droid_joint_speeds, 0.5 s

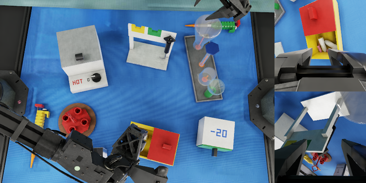R joints -52 -8 20 27 64 66, 238 -178 216, -4 48 -88, -62 -70 -36, 45. L joints -27 22 2 29 60 -14, -135 -1 111, 31 -34 -89, -83 37 -43, 32. Camera -180 4 819, 27 0 -96, 3 -100 1

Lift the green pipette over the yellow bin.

[-0.19, -0.01, 0.06, -0.20, 0.07, 0.31, 0.31, 0.00, 0.00, 0.00, 0.00, 0.00, 0.00, 0.51]
